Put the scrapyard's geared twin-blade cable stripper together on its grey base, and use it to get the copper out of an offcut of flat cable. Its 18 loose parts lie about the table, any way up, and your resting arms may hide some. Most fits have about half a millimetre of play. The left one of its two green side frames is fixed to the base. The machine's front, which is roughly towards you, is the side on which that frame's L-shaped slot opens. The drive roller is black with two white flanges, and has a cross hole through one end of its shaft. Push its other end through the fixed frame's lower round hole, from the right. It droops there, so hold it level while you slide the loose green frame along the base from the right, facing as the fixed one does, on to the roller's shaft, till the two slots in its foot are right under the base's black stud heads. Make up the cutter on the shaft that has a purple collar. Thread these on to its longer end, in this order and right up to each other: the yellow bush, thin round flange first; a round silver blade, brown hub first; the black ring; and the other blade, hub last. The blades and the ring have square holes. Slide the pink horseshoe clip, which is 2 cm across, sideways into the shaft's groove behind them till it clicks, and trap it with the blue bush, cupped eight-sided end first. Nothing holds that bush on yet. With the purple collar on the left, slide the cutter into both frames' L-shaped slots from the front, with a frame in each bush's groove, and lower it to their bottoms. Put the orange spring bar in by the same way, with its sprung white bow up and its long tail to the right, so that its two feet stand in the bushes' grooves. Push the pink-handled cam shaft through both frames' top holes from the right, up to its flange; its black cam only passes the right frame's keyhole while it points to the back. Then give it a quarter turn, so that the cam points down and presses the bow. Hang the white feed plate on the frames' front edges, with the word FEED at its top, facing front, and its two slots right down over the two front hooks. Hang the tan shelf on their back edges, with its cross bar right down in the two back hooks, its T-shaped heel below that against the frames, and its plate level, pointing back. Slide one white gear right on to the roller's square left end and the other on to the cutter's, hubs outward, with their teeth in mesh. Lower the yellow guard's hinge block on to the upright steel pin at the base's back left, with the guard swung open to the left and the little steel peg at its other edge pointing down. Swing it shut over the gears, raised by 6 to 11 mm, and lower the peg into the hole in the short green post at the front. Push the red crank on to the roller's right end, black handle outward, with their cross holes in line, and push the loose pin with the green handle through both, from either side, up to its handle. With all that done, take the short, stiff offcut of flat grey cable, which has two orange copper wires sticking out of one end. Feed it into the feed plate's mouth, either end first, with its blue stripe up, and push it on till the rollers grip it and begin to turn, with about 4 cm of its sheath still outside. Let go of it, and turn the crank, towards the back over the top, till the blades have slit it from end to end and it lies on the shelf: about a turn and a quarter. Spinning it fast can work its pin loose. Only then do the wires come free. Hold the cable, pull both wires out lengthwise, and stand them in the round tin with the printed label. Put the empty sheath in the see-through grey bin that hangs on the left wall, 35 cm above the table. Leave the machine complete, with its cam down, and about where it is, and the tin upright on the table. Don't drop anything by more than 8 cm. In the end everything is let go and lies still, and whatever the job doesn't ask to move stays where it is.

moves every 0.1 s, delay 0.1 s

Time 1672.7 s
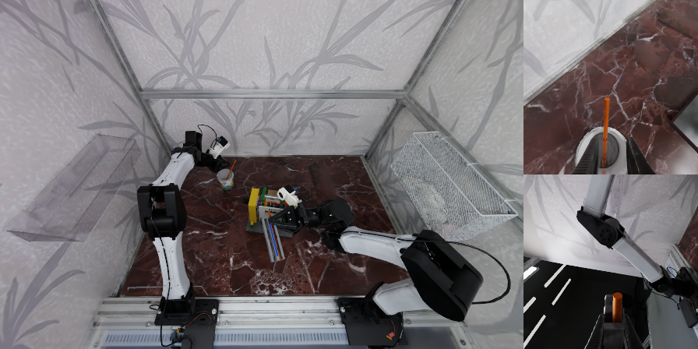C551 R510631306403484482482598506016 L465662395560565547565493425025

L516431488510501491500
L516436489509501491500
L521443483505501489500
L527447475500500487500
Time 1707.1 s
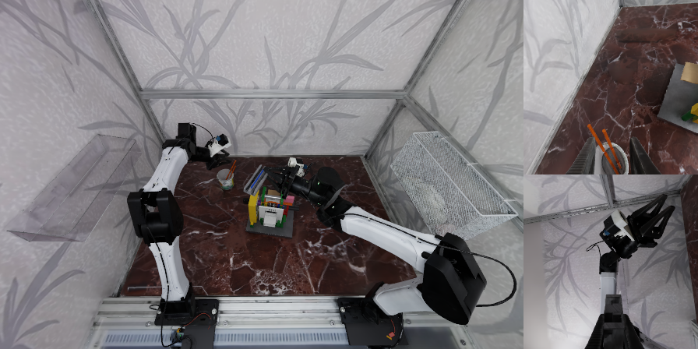C551 R508616347416495555485598487016 L472644385575553540531525408031

R520496535493525494490 L512453484522506503500
R523499533493525493490 L512453483522506503500
R525500531493525493490 L511454482522506503500
R526500528494524493490 L510457481522506503500
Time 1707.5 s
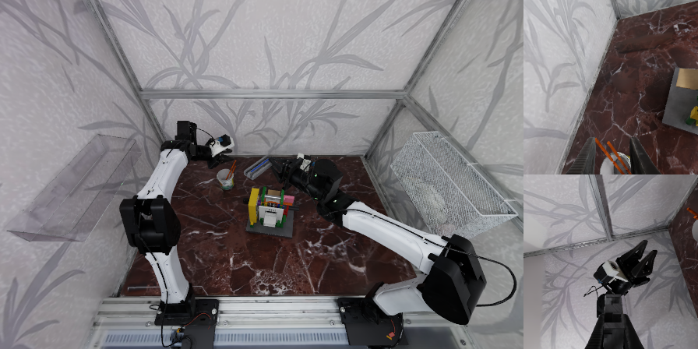C551 R513616355429502570487598483016 L476636381576549543525539411031

R526499525495523493490 L510459480522505504500
R519500517497517494490 L511461479522505504500
R512500511498511496490 L511461478522505504500
R506500506499506497490 L510463479522505504500
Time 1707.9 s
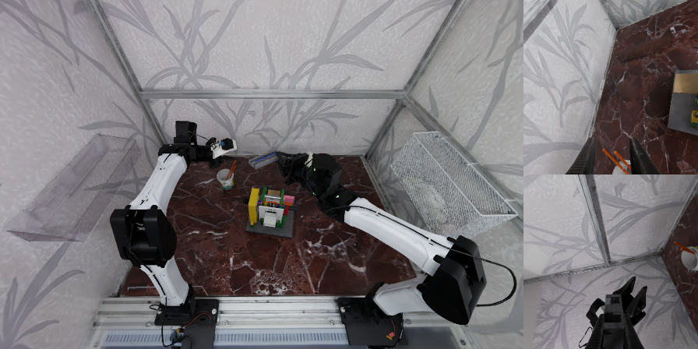C551 R519616360443510582489598481016 L480629374578543545517555418031

R502497504500503498490 L509464479522504504500
R501494503 L508467479521504504500
R500493503 L508468479521504504500
R500493502 L508469478521504504500
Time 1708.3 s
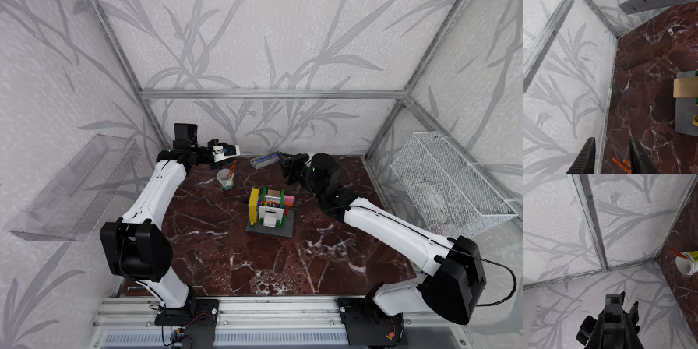C551 R520617360444511582490597480016 L483624369579539547511566426031

R500493502 L508470477521503504500
R500493502 L508472476521503504500
R500493502 L507472476521503504500
R499493502 L506473477521502504500
